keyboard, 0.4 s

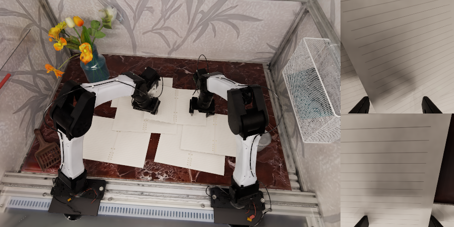R 155 843 523, -5 100 1, 100 5 -8, 68. L -78 806 519, 17 97 15, 93 -11 -35, 62. Camera 860, 2 85 53, 100 -2 0

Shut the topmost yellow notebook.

R> x1 L> s2 i7 q1 l3 x1
